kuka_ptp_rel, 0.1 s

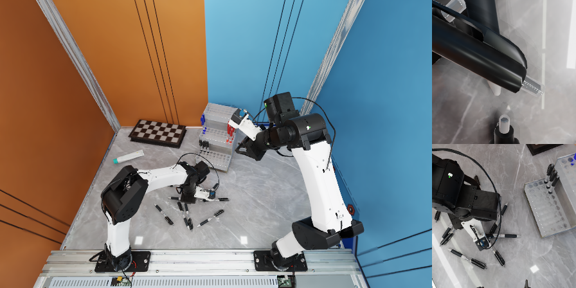R joints 19 87 125 -91 -24 -28, 264 -138 397, 36 56 -74, 83 -56 -3, 27. L joints -44 113 76 -51 -1 52, 255 63 16, 0 4 -100, -99 12 1, 10. Camera -126 -55 878, 65 0 -76, 0 -100 0

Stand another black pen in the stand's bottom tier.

R: GRIP(27.6)
L: PTP_REL {A1 1.34, A2 -1.98, A3 -0.41, A4 4.28, A5 1.94, A6 -0.82}
L: GRIP(2.7)
